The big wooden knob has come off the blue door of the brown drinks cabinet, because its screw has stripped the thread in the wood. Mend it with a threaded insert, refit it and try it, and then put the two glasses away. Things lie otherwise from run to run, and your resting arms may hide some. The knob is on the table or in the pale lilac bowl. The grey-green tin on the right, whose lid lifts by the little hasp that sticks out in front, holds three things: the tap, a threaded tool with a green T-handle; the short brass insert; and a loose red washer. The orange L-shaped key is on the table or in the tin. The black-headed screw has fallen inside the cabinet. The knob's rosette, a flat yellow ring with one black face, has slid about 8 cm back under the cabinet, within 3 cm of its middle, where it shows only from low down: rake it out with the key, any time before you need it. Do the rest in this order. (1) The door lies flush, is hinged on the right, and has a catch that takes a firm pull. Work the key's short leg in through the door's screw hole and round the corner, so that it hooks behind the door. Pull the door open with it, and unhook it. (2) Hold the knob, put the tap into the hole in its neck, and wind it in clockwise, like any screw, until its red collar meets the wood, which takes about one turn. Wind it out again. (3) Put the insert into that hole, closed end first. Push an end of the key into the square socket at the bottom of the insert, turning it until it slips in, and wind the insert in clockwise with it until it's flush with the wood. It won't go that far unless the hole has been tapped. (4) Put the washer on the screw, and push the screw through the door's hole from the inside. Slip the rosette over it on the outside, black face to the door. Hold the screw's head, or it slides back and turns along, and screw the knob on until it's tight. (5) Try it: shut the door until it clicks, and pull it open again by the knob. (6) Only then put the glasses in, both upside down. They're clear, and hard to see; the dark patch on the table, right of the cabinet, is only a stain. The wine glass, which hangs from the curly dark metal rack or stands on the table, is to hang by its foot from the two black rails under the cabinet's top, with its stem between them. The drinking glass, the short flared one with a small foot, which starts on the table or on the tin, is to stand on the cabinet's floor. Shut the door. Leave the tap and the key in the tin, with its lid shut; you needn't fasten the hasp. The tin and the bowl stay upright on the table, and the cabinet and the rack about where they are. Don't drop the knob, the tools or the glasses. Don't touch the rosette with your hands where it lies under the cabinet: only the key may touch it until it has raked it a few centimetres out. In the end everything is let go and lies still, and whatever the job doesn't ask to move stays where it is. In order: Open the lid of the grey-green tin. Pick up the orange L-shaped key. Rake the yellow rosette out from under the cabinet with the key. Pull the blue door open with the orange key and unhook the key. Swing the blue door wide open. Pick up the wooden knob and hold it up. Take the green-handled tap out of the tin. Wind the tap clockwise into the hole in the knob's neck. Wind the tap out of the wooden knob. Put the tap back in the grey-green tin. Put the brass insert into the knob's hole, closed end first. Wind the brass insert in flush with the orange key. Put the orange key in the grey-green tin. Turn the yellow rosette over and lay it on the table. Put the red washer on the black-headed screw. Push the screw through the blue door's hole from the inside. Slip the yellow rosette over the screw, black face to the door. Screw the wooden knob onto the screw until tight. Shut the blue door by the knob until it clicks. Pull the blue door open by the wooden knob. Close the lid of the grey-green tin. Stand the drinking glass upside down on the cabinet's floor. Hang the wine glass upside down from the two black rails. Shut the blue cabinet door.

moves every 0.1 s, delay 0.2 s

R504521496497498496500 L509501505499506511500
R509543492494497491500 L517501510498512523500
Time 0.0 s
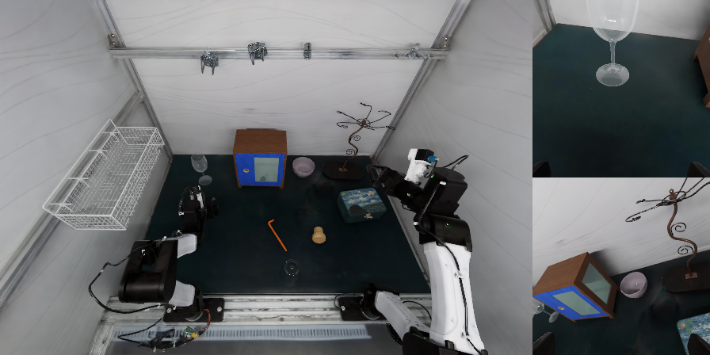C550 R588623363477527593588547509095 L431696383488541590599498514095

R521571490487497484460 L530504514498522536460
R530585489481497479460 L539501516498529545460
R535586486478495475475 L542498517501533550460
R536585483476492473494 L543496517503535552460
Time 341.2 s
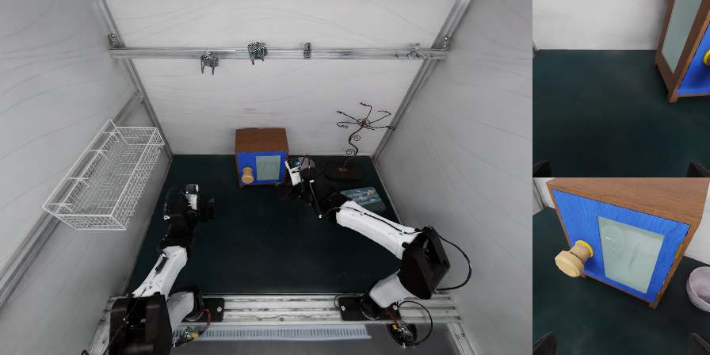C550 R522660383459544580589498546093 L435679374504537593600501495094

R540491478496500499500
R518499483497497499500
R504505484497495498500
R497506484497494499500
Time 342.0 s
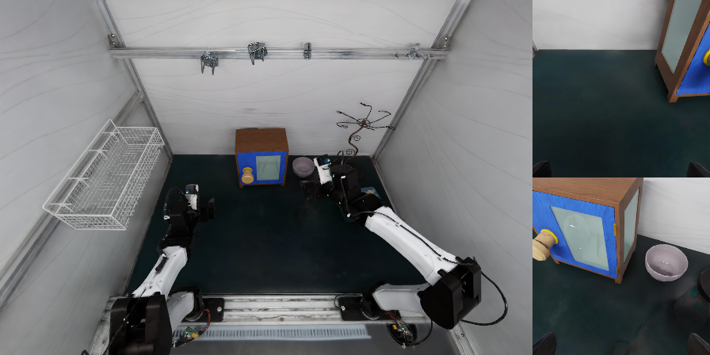C550 R543655379466549581592500539093 L435679374504537593600501495094

R497498492
R497499495
R497500498
R497501499
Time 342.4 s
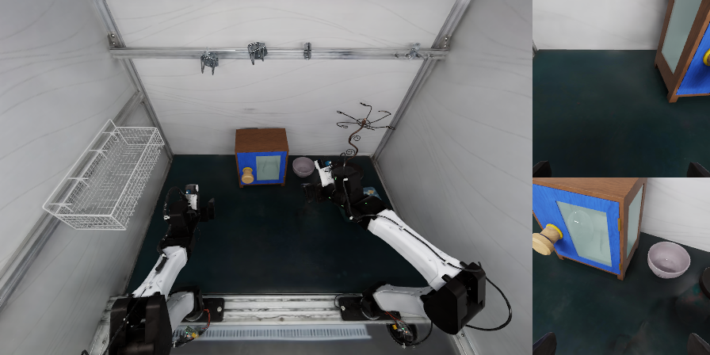C550 R543654376464549580591500541093 L435679374504537593600501495094

hold
hold
hold
hold
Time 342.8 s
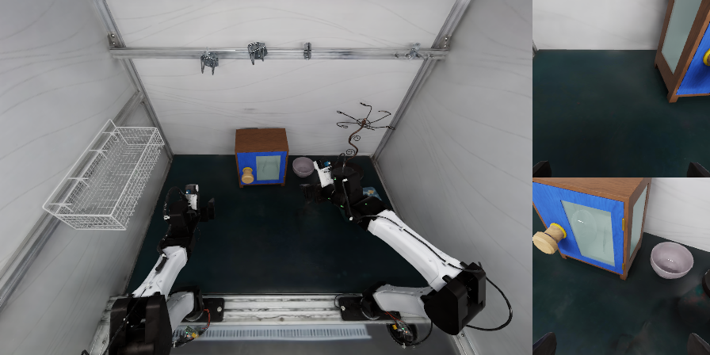C550 R542655376463549579591500542093 L435679374504537593600501495094

hold
hold
hold
hold
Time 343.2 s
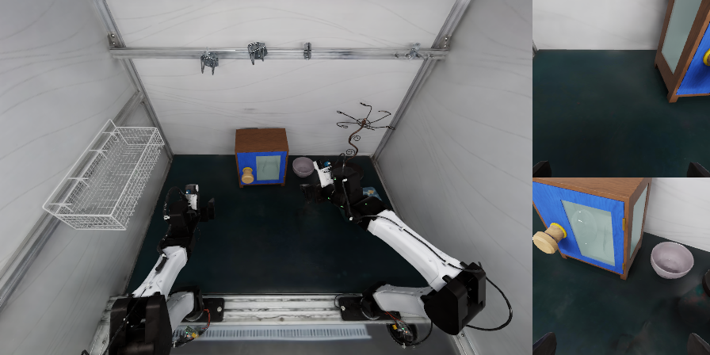C550 R542655376463549579591500542093 L435679374504537593600501495094

hold
hold
hold
hold
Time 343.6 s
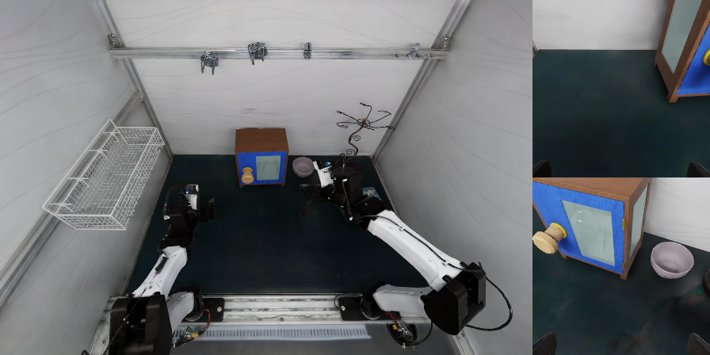C550 R542655376463549579591500542093 L435679374504537593600501495094

hold
hold
hold
hold
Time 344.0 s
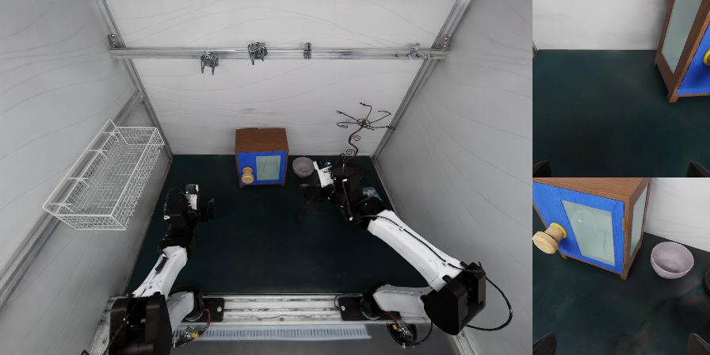C550 R542655376463549579591500542093 L435679374504537593600501495094

done
